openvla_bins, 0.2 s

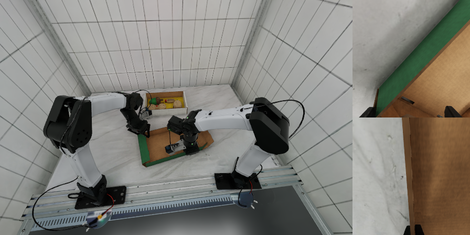R 62 174 697, 1 64 77, -27 -74 62, 3. L -180 93 746, 27 72 64, 85 13 -51, 63. Camera 675, 0 -66 -75

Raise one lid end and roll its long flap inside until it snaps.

128 128 128 128 128 128 0 128 127 128 119 143 123 171
